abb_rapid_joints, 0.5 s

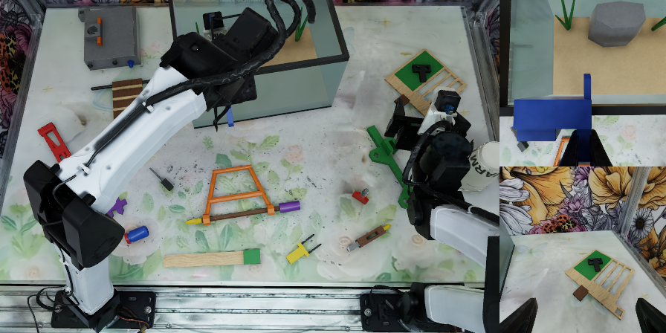R joints 0 83 20 49 10 0, 387 -333 131, 96 -17 -23, -17 -99 3, 94. L joints -40 114 115 -70 -21 -46, 390 64 205, 48 7 -87, 18 -98 2, 12. Camera -1 3 844, 34 2 -94, 1 -100 -2
T_ROB_R: MoveAbsJ [0.0,83.0,19.9,49.1,10.3,0.4], vmax, fine, tool0;
T_ROB_R: g_MoveTo 94.2;
T_ROB_L: MoveAbsJ [-39.6,114.1,115.3,-70.3,-21.1,-46.1], vmax, fine, tool0;
T_ROB_L: g_MoveTo 11.9;

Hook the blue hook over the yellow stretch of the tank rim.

T_ROB_L: MoveAbsJ [-39.5,114.1,114.7,-70.3,-20.8,-46.1], vmax, fine, tool0;
T_ROB_L: g_MoveTo 35.3;
